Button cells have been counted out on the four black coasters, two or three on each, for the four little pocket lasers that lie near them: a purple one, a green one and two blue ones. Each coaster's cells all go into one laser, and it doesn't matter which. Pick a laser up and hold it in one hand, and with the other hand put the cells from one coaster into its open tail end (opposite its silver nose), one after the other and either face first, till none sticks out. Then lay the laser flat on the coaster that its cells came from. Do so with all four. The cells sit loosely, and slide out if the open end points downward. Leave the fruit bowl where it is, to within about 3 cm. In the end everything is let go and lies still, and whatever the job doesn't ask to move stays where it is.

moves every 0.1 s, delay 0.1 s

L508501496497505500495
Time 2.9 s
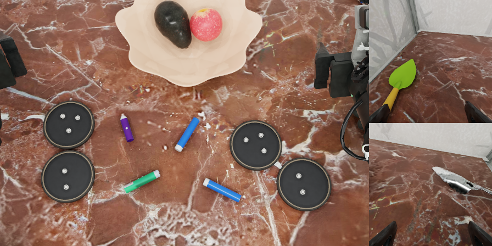C570 R570663347502543590599487504094 L411662348464537586593507536093

L516501492495510501495
L536502481489521502485
L552501474484531502488
L566504467479539503481
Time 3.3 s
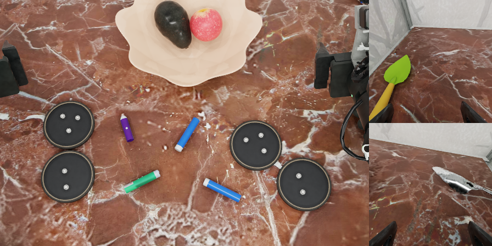C570 R570663347502543590599487504094 L421660343481543588598510516074

L571512461474543504487
L574522456469546505480
L574523454468547506486
L574517455470547505471
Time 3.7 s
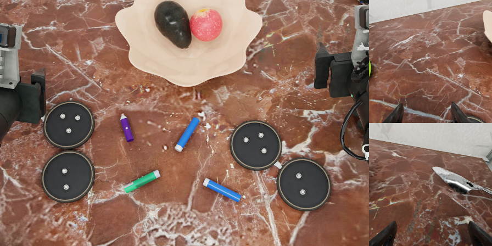C570 R570663347502543590599487504094 L443663331516565575594512469046

L573513452471547505478
L571510451474546508489
L569510451476546510500
L566511450481545517500
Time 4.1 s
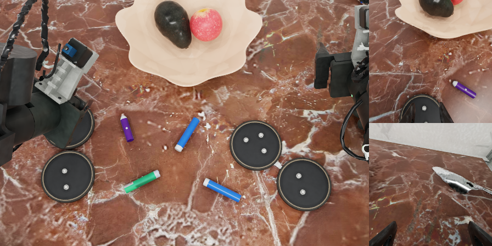C570 R570663347502543590599487504094 L464665319538580547572507431030

L562509452487544521500
L560507454492544524500
L555506459495542526500
L552506462497541527500
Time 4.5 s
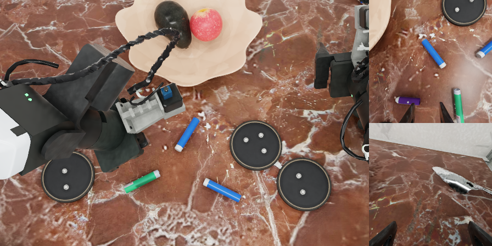C570 R570663347502543590599487504094 L488668304536591518528508404030

L550506463497541528500
L547506463498541528500
L544506463498542529500
L532507468498536526500
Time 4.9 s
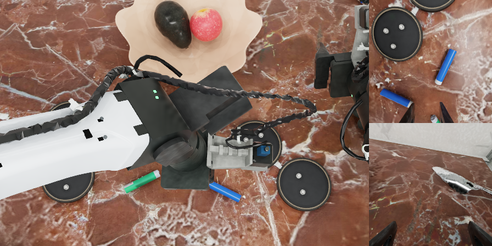C570 R570663347502543590599487504094 L513670292517598504476508403030

L520507473498531524500
L501513482498520519500
L491517490498512515500
L485513495499506511500
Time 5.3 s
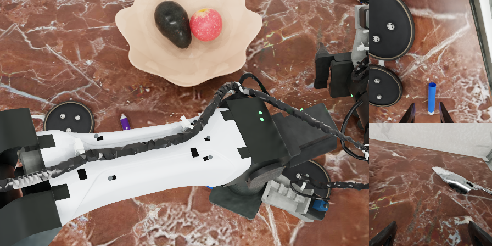C570 R570663347502543590599487504094 L520674286505600501456503410030

L487507498499503508500
L490502499500502506500
L490501499499501505500
L490501499499501505500
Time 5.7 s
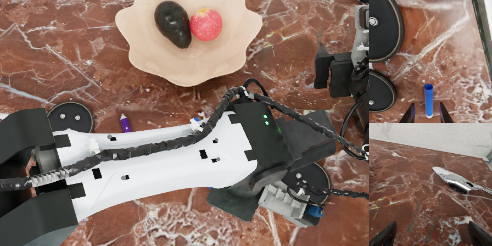C570 R570663347502543590599487504094 L519675286504600501455503411030

L490501499499501505500
L492501498499501504500
L495501499500500503500
L498501500
